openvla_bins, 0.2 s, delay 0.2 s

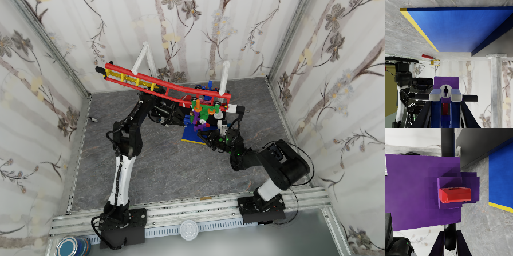R 39 30 949, -81 -35 47, 23 55 81, 14. L -43 -32 1001, 86 43 28, 26 -84 48, 34. Camera 961, -2 -51 -86

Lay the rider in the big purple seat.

128 128 128 128 128 128 0 128 127 126 128 128 128 54
